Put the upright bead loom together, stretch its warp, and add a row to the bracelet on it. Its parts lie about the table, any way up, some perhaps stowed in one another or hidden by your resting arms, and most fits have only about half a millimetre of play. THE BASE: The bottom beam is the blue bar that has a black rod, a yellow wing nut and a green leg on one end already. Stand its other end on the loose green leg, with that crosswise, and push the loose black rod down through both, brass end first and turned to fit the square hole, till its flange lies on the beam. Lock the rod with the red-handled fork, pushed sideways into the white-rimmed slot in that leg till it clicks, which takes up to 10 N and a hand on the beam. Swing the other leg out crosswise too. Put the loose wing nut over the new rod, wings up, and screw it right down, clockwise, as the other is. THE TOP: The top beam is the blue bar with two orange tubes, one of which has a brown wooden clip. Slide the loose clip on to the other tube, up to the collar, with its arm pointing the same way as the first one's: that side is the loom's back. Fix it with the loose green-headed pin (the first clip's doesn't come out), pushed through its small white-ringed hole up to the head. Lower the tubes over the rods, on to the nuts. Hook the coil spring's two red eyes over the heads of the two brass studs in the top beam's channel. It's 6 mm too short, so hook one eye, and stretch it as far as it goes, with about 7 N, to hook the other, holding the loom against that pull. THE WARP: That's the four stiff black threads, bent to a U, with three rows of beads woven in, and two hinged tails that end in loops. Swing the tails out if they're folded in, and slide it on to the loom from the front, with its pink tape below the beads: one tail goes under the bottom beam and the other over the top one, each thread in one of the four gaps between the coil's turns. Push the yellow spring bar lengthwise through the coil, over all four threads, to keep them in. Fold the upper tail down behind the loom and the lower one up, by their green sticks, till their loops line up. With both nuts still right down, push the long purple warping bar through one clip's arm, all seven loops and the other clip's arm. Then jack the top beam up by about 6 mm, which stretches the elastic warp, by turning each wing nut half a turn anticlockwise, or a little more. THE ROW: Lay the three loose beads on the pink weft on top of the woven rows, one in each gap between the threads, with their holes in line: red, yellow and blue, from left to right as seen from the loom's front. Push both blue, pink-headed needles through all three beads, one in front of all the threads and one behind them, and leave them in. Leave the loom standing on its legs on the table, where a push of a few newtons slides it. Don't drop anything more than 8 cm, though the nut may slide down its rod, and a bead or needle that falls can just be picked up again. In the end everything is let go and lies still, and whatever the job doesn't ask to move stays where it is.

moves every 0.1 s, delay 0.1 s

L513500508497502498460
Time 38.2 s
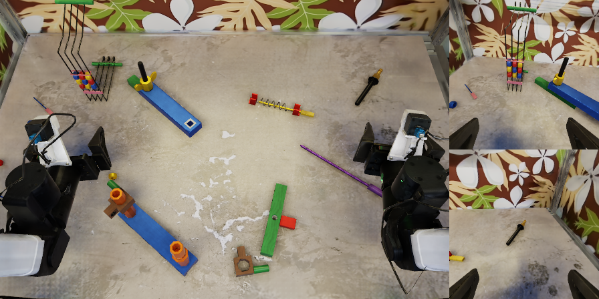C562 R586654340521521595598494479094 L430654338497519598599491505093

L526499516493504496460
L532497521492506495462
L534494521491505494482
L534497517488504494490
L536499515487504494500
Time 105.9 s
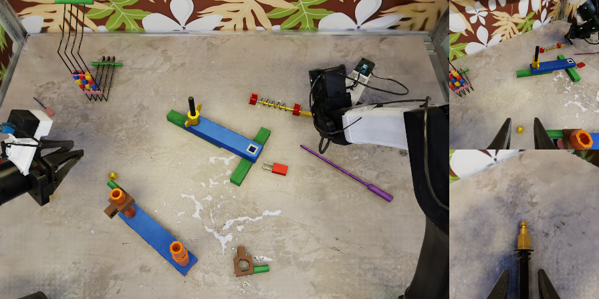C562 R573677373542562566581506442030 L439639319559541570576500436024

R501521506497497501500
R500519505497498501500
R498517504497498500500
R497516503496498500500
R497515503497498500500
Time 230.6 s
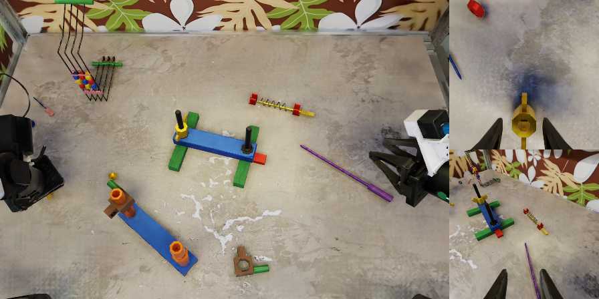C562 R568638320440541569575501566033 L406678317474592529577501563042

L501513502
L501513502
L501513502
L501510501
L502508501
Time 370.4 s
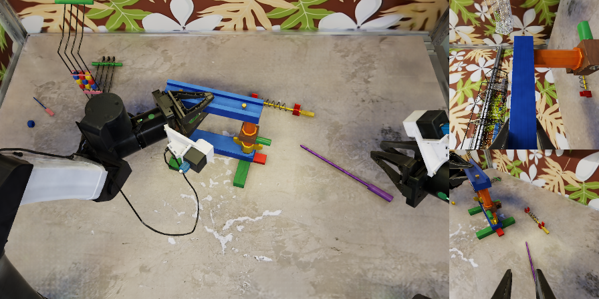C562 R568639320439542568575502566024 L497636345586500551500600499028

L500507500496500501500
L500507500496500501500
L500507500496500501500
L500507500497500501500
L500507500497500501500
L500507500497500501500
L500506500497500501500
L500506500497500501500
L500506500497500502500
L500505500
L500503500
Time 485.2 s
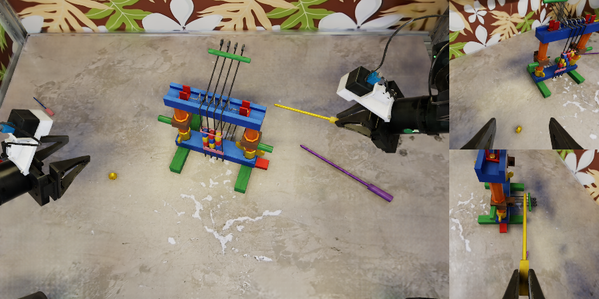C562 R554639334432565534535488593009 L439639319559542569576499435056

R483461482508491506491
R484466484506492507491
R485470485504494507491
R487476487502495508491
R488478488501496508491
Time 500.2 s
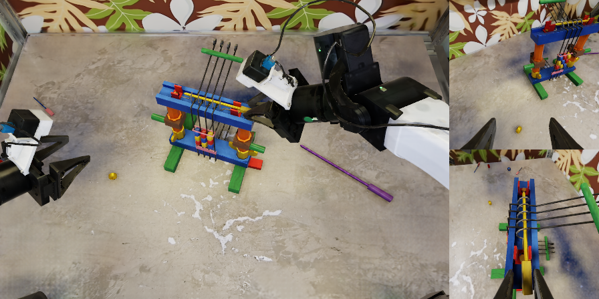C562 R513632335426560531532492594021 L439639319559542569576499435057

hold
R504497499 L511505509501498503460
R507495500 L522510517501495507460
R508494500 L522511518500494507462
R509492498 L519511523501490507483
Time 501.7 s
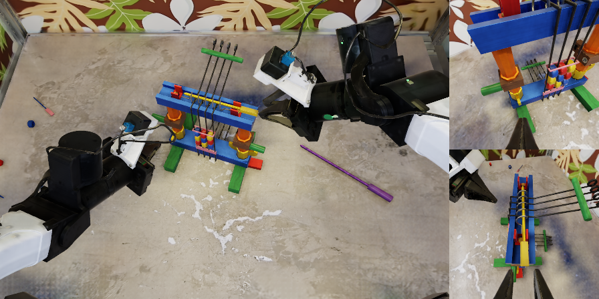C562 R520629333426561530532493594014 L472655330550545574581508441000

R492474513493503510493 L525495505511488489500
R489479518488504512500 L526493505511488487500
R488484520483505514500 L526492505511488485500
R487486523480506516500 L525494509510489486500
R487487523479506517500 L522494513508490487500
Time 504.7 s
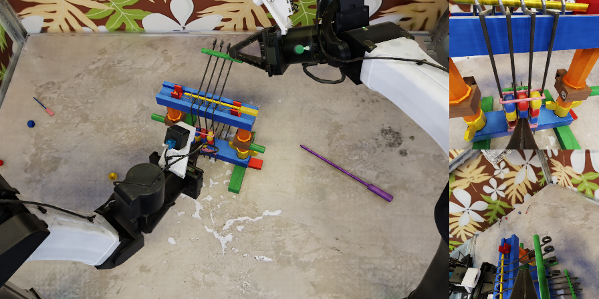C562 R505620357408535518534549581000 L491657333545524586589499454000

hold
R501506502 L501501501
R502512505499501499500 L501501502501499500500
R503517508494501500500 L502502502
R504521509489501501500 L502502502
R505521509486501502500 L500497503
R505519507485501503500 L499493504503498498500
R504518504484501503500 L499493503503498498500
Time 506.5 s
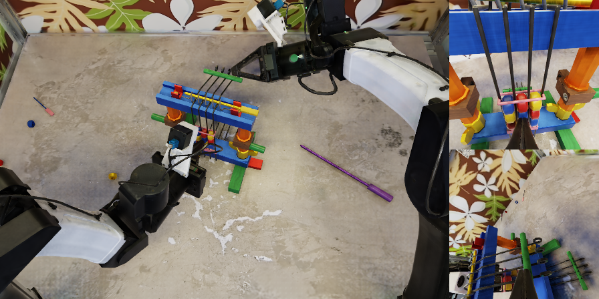C562 R506638361408539507536572559000 L491658334544524587589500455000

R500523488482499499500
R498521486480498500500
R497519483479498501500
R497518482478498501500
R496516480478498501500
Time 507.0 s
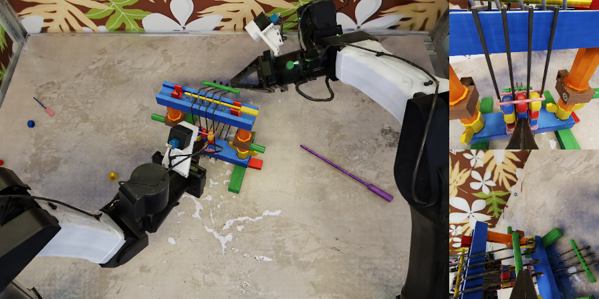C562 R506645360408540500536581546000 L492658334544524587589500455000

R496514480478498501500
R495512480478498500500
R495511478478499500500
R495510476477499499500
R496509475478499499500
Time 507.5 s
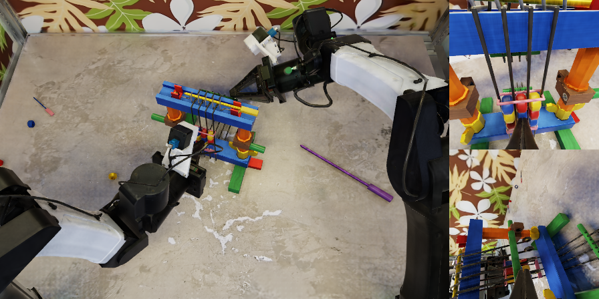C562 R505649356408539492535589528000 L492658334544524587589500455000

R496510475478498499500
R497510477481498499500
R497509478482498499500
R497507480483499499500
R496505480484499499500
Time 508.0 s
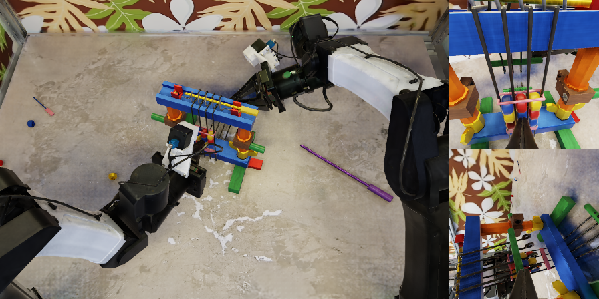C562 R505650352408537486535593513000 L492658334544524587589500455000

R496505479485498499500
R496506481488498499500
R497506483490498499500
R498506486492498500500
R498506486492498500500
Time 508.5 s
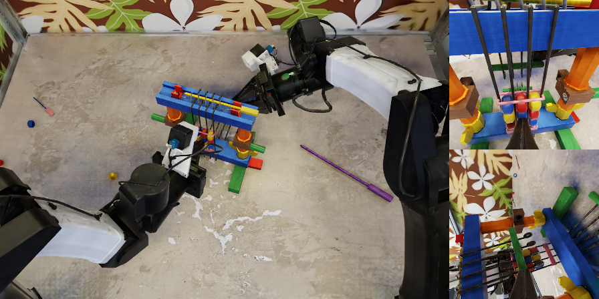C562 R505650350408536483536593506000 L492658334544524587589500455000

R498506487493498500500
R498506487493498499500
R498507488494499499500
R499506491495499499500
R500505494497500499500
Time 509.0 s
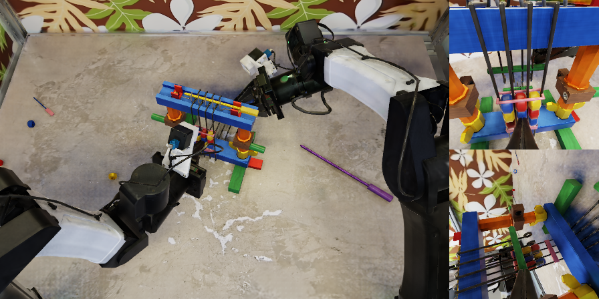C562 R504651348409535480536593502000 L492658334544525587589500455000

R500502498
R500502498
R500501498
R500501498
hold
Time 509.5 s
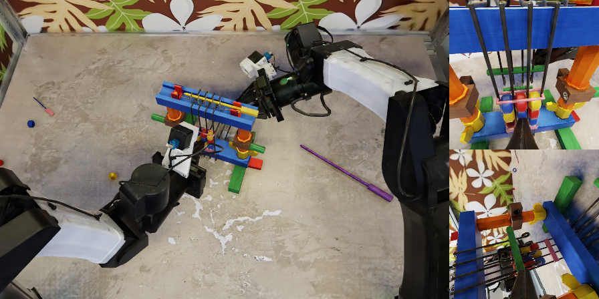C562 R504651347408535480535594501000 L492658334544525587589500455000

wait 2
R505500503
R509499508
R514497509
R518495511
R521493511
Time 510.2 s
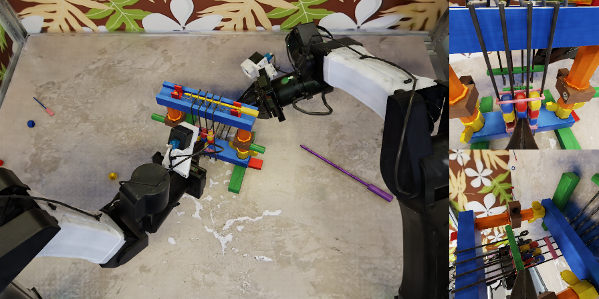C562 R505651347409535478536593498000 L492658333544525587589500455000

R522491513503500501500
R519493515512498501521
R514496515519496501521
R511499514525495500515
R510501517528494499500
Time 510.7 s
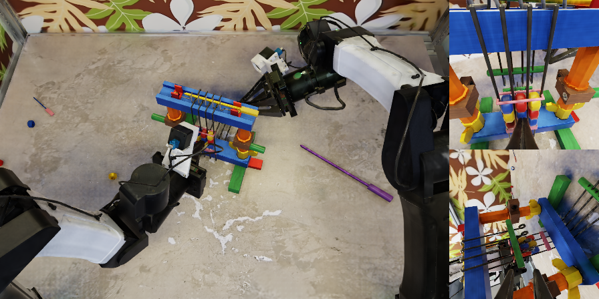C562 R511650349409536478536593503020 L492658334544524587589500455000

R511502520531494498500
R511502522532494498500
R511504523533493498500
R512506525534493498500
R513511526535493498500
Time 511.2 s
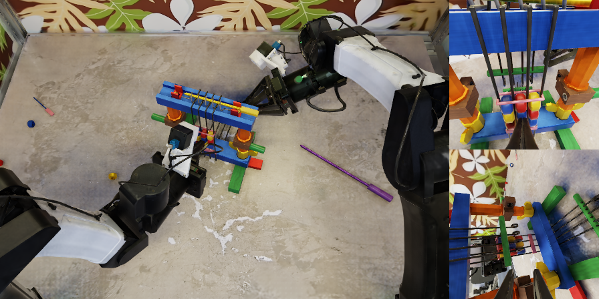C562 R512653350412543480536588530020 L492658334544524587589500455000

R513516527535493498500
R513523526534493497500
R513526525532493497500
R511520523526495497500
R510519522523496498500
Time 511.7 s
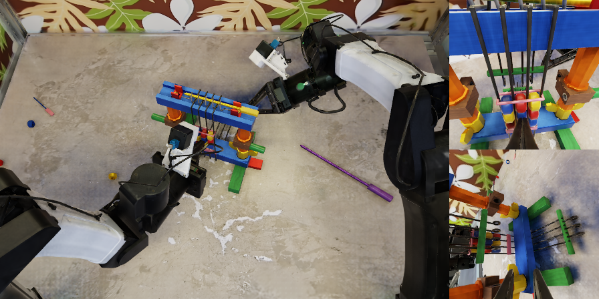C562 R514660353414550486533574559020 L492658334544524587589500455000

R509518521521496498500
R508518520520496498500
R508514519517498498500
R507512517515499498500
R505510517513499498500
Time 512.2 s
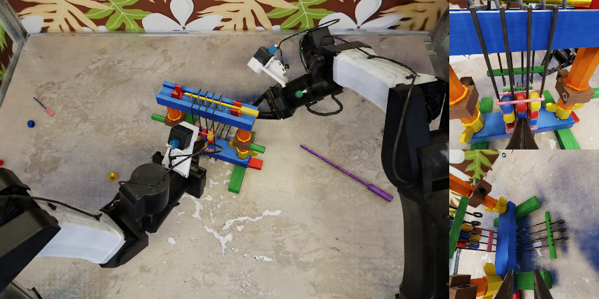C562 R515666355416553489530563572020 L492658334544524587589500455000

R504509518513499498500
R504509518513499499500
R504510517513499499500
R504509515511500499500
R504507514509500499500
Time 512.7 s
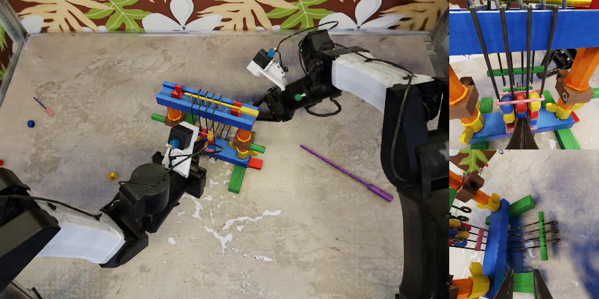C562 R515669357416554491529557577020 L492658334544524587589500455000

R503504514508500499500
R503502514507500499500
R503502514507501499500
R503501514507501499500
R503499513507501499500
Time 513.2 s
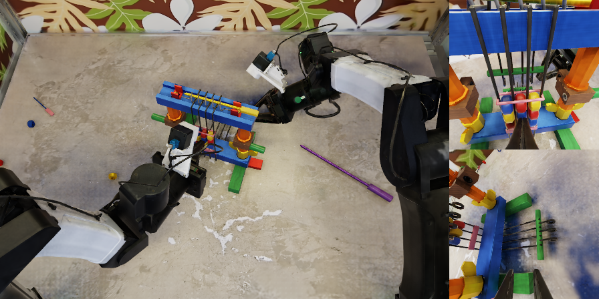C562 R515671357417555492529554579020 L492658334544524587589500455000

R503498510505501500500
R502497507503500500500
R501497505
R501498502
R502500499
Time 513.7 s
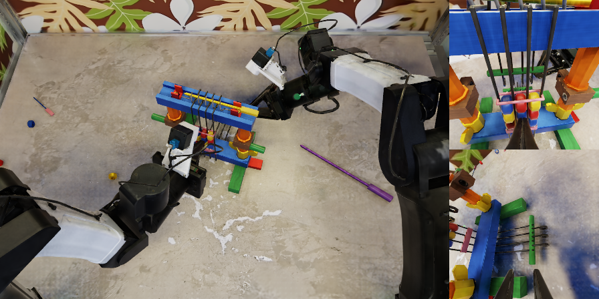C562 R515670360417556496529549582020 L492658334544524587589500455000

R502501497
R501501497
R501501497
R500501498
hold
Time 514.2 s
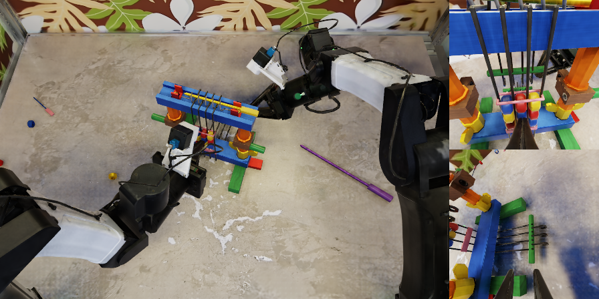C562 R515670360417556495529550582020 L492658334544524587589500455000

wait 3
R498503499
R496505500
R496506500
R495508500
R494509500
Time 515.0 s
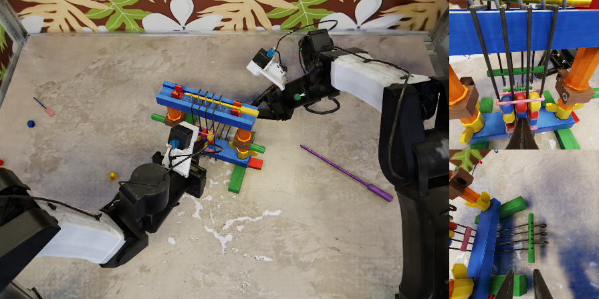C562 R515671360417556495529550581020 L492658334544524587589500455000

R493508500
R492510498
R490511497
R490511497
R490511497
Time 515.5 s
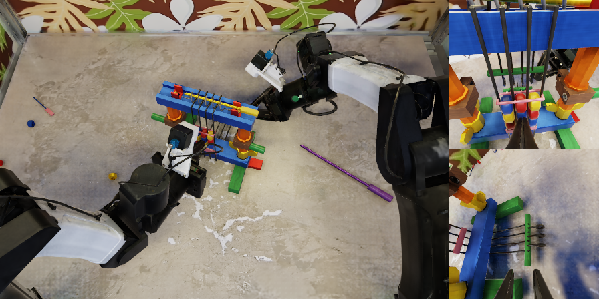C562 R514673361417556496529550582020 L492658334544524587589500455000

R491511498
R492510498
R491510498
R490511497
R490511497
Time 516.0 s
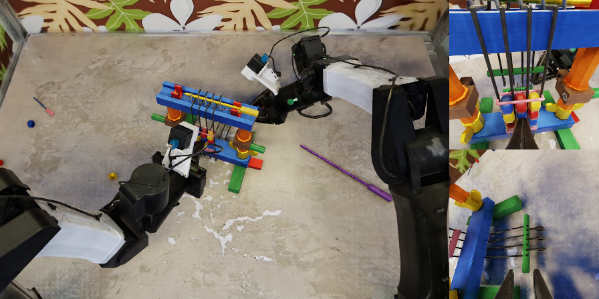C562 R512676361417556496529550582020 L492658334544524587589500455000

R490511497
R490511498
R491510498
R493508498
R495506497
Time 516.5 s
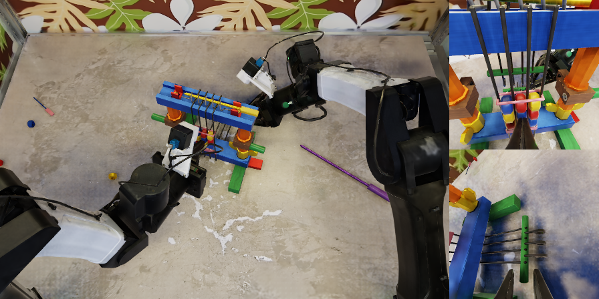C562 R510678361417556495529550582020 L492658334544524587589500455000

R496504498
R496504497
R496504497
R496504497
R497502499
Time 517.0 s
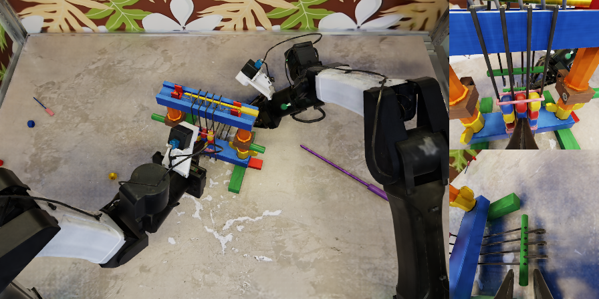C562 R510680360417556495529550581020 L492658334544524587589500455000

hold
hold
hold
R501500500500501500495
R501500500500501500495
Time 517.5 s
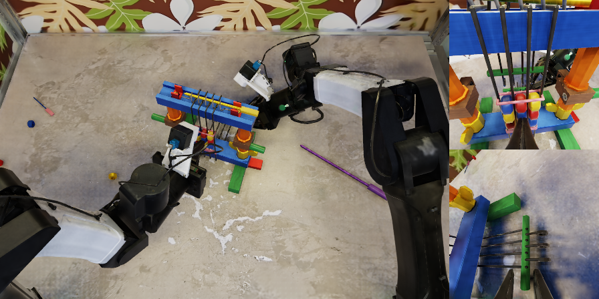C562 R509680360417556495529550581019 L492658334544524587589500455000

R501500500500500500495
R500498501501500500495
R500497501501500501495
R500497501501500501495
R500497501500500500495
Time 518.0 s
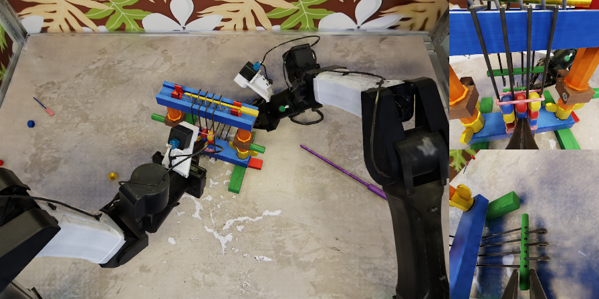C562 R509681360417556496530550581010 L492658334544524587589500455000

R500497501500500500495
R500498501500500500495
R500498500500500500495
R500497501500500500509
R500498500
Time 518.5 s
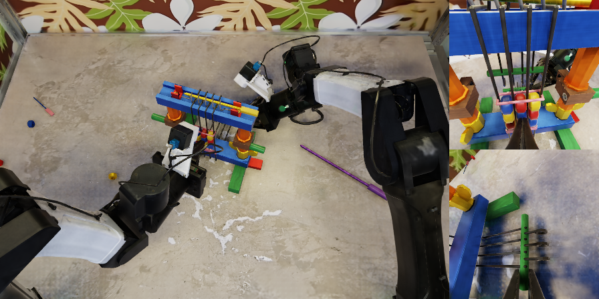C562 R509681360417556496530550581009 L492658334544524587589500455000

R500497501
R500498501
R500498501
R500498501
R500498501
R500498501
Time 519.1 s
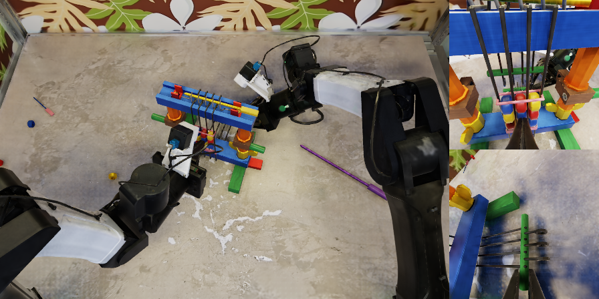C562 R509680360417556495530551581009 L492658334544524587589500455000

R500498501
R500498501
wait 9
R499493500502500501500
R498486499504500500500
R498481498506500499500
R498475496508500499500
R497470494509500498500
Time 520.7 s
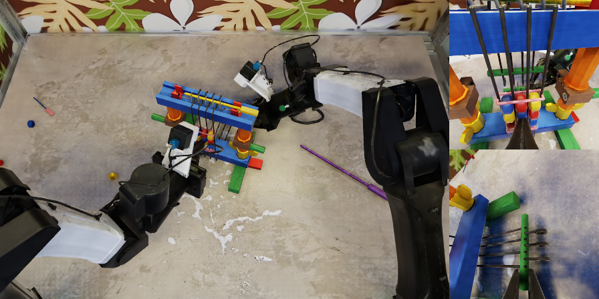C562 R509680360418557496530550581009 L492658334544524587589500455000

R495469492510500498500
R494473490509500497500
R494477488509500497500
R492477486508499498500
R491476484508499498500
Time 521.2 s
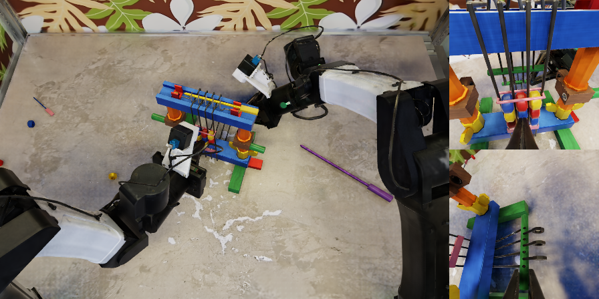C562 R509672358420560503533540586009 L492658333544524587589500455000

R492481486505499499500
R493486489503499500500
R494490492
R495492493
R495492493
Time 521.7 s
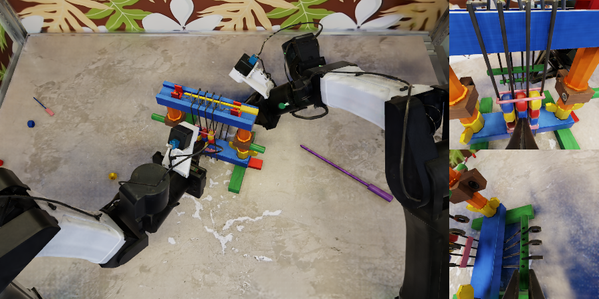C562 R508668356421561505533535588009 L492658333544524587589500455000

R495492493
R496493494
R496494495
R497497497
R499499499
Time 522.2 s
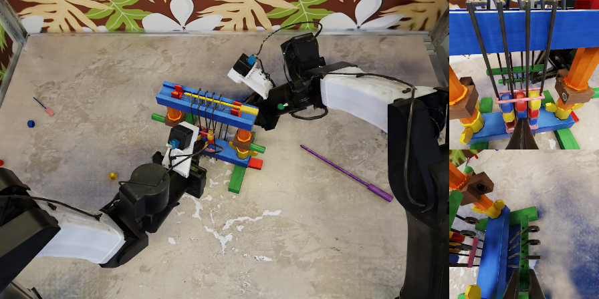C562 R507667354421561506533534588009 L492658333544524587589500455000

hold
hold
hold
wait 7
R500501500500500500514
R500501500500500500512
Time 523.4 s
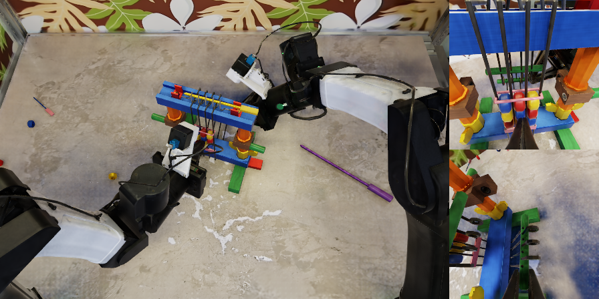C562 R506666354421561505532534588012 L492658333544524587589500455000

R501502500500500500507
R502504501
R502504500
R502504500
R502504500
R502504501
R502504501
R501503501
R501503501
R501503501
R501503501
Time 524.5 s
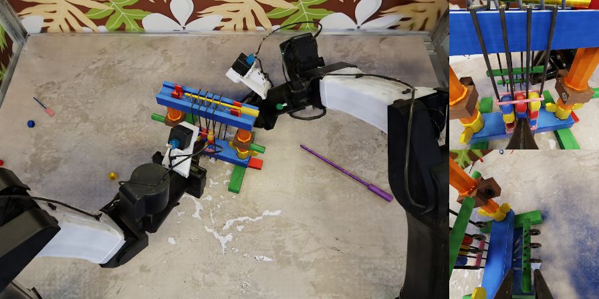C562 R506665354420559505531535589021 L492658333544524587589500455000

R501503500
R501502500
hold
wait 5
R504498499
R509494499
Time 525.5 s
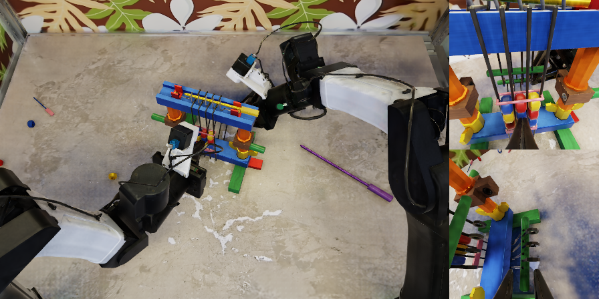C562 R506666354420560505531534588021 L492658333544524587589500455000

R512491500
R513487499
R519483496505493501495
R525480492509486501495
R529475491512481503495
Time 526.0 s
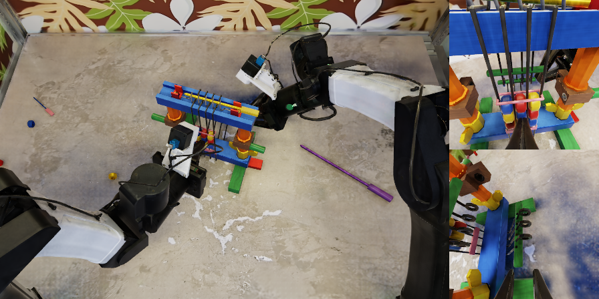C562 R513668353422563503532536588018 L492658333544524587589500455000

R529470490513478505495
R522471488513476507495
R516477486512475508495
R503488490510476509495
R493499494508476510495
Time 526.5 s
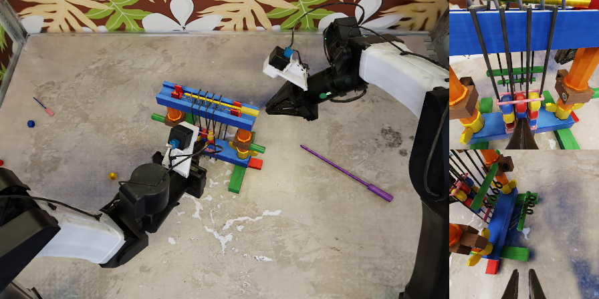C562 R526659355421561497512520597009 L492658333544524587589500455000

R478508499508477510495
R469511504508478511500
R472506499506484510500
R471505497504486510500
R474503495503488509500
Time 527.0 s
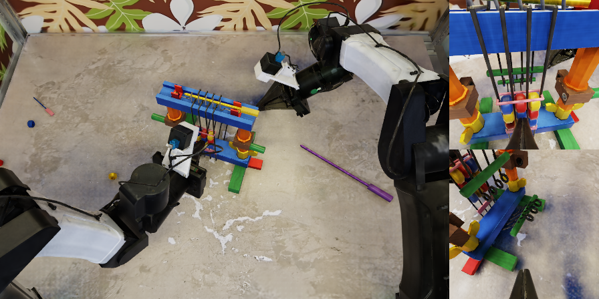C562 R520665359419557485488508599000 L492658333544524587589500455000

R474504501503490509500
R477505497501492507500
R479504494500493506500
R481501494499494506500
R482500496499495506500
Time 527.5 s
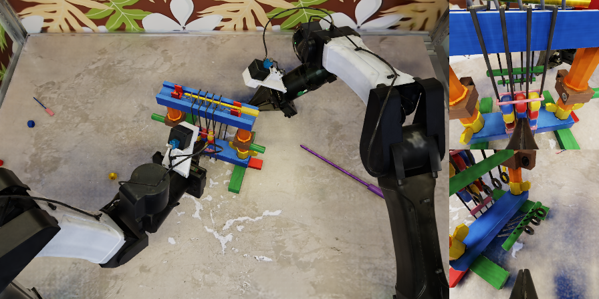C562 R514669360418554481478502598000 L492658333544524587589500455000

R483501495499496506500
R484502494498496505500
R484502494499496505500
R484503495499496505500
R486501495499496505500
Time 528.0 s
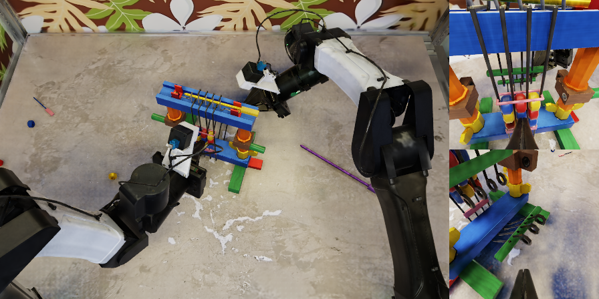C562 R511671360418553479475500597000 L492658333544524587589500455000

R488499496499497505500
R490497496499498505500
R491496495498498505500
R491496495498498505500
R492496495498498504500
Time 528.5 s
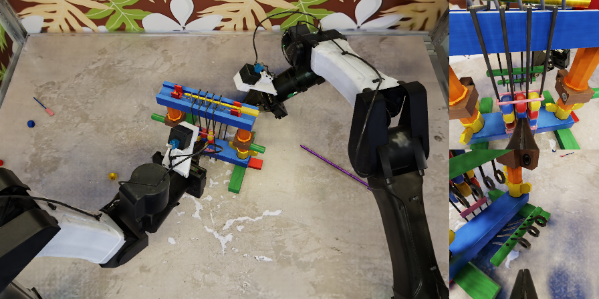C562 R509671360418553478474499596000 L492658333544524587589500455000

R493497495498498503500
R495498496498499502500
R498499497
hold
hold
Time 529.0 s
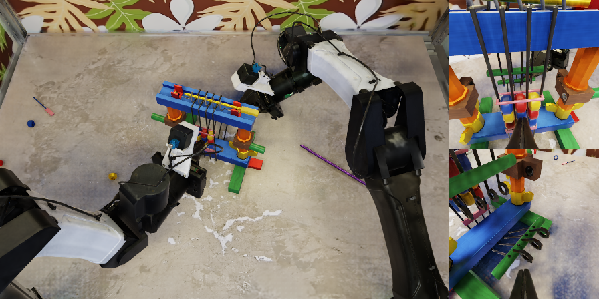C562 R507670359416549476472499596000 L492658333544524587589500455000

hold
hold
hold
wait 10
R499497496
R497494491
